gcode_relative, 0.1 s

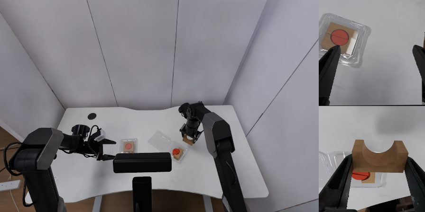R 410 -199 86, -2 -1 -100, -58 -82 2, 59. L 324 190 133, 16 -85 -50, -92 -31 23, 88. Camera -46 -36 891, 66 0 -75, 0 -100 0

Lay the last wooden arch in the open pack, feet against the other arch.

T1 G91 G1 X-2.3 Y3.3 Z-0.1 A-0.2 B0.2 C-4.1 S52.6
T2 G91 G1 X0.0 Y0.0 Z0.0 A0.0 B0.0 C0.0 S88.3
